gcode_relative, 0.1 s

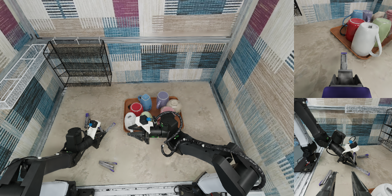R 223 16 229, 9 99 -7, 100 -9 0, 27. L 304 188 71, 70 -55 -45, -59 -81 8, 15. Camera -123 -58 883, 64 -1 -77, -3 -100 -2

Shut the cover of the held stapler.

T1 G91 G1 X0.0 Y0.0 Z0.0 A0.0 B0.0 C0.0 S27.6
T2 G91 G1 X-7.6 Y-7.6 Z6.5 A-0.1 B0.0 C-3.8 S0.0
